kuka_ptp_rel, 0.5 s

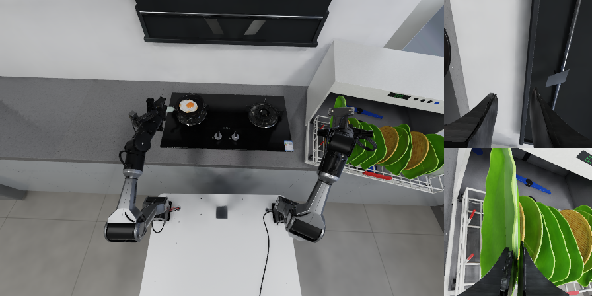R joints -22 58 -85 -18 68 -14, 217 -443 309, 62 -57 -54, -33 -81 48, 4. L joints 0 55 -59 -41 19 -53, 330 244 302, 97 -19 -12, 12 -2 99, 30. Camera -177 6 865, 48 0 -88, 1 -100 1

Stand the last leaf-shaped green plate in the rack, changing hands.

R: PTP_REL {A1 -1.67, A2 -0.16, A3 6.00, A4 1.05, A5 -2.69, A6 -1.03}
R: GRIP(0.0)
L: PTP_REL {A1 0.00, A2 0.15, A3 0.05, A4 0.18, A5 -0.04, A6 -0.13}
L: GRIP(29.7)
